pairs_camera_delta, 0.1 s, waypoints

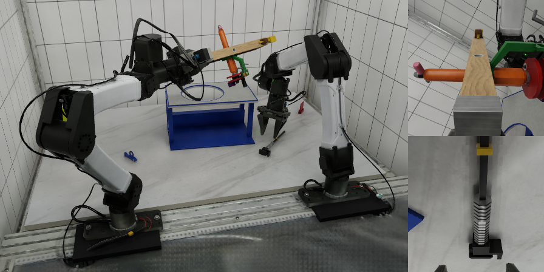R 228 -8 1297, -17 95 26, 84 28 -47, 43. L -3 -216 1048, 76 -33 56, 34 94 10, 24. Camera 685, 0 -87 -49

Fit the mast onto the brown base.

R: position x=-2 y=+19 z=+4 rotation rx=+0.4 ry=-0.1 rz=-0.2 grip=+1 | L: position x=-1 y=+0 z=+0 rotation rx=-0.5 ry=-0.3 rz=-0.2 grip=-24
